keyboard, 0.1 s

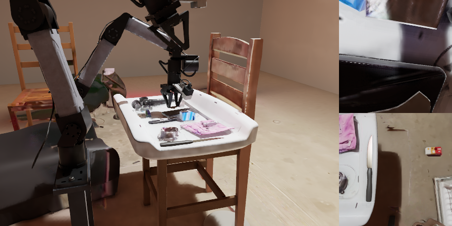R 20 21 681, 46 88 14, 29 0 -96, 92. L 14 296 1155, -3 100 -1, -79 -3 -61, 47. Camera 345, 0 28 96, 100 1 0

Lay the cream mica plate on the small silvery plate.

L> a1 r1 s2 q4 x4
